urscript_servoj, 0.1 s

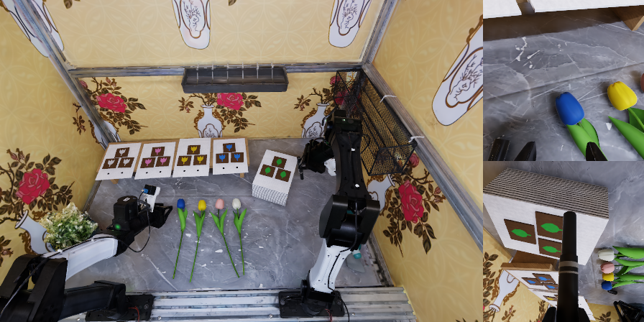R joints -11 107 113 -85 -26 95, 383 -305 237, 26 38 -89, -95 28 -16, 15. L joints -9 73 20 17 16 -1, 319 203 79, 73 -40 -55, -37 -91 17, 40. Camera -132 -97 878, 64 0 -76, -2 -100 -2
servoj([-0.1927, 1.8652, 1.9706, -1.4779, -0.4518, 1.6620]) # right
rq_move(214) # right
servoj([-0.1647, 1.2723, 0.3566, 0.3013, 0.2763, -0.0096]) # left
rq_move(145) # left

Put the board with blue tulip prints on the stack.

servoj([-0.1940, 1.8610, 1.9841, -1.4680, -0.4268, 1.6721]) # right
rq_move(255) # right
servoj([-0.5359, 1.5394, 0.3693, 0.8594, -0.2324, -0.6461]) # left
rq_move(134) # left
